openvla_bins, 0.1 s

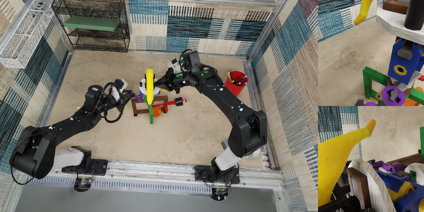R -7 -96 848, -85 9 51, 48 51 71, 1. L -130 -57 910, 77 -37 52, 60 69 -39, 13. Camera 946, 2 -49 -87

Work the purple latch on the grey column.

128 128 128 128 128 128 5 128 128 128 128 128 128 0
